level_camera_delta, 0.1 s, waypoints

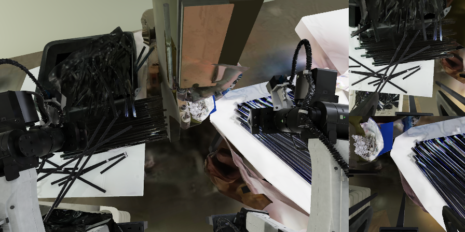R 270 509 248, -3 90 44, 100 0 7, 94. L -283 493 198, -5 87 49, 99 0 12, 80. Camera 798, 0 89 46, 100 0 0

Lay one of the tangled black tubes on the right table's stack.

L485522498494478485482
